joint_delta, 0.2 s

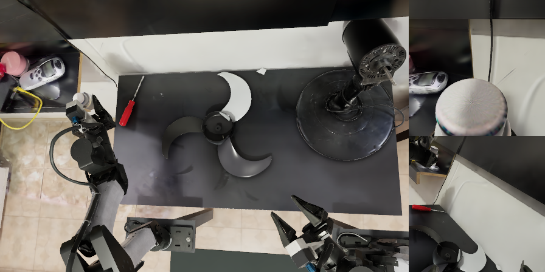R joints 93 46 11 40 50 -30, 112 -48 341, 72 69 7, 60 -67 43, 60. L joints 25 80 28 47 1 4, 377 483 306, 91 41 -8, 40 -91 -6, 43. Camera 147 0 1081, 17 18 -97, 3 -98 -18

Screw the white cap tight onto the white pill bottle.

R500500500500500500501 L590612595464520469457
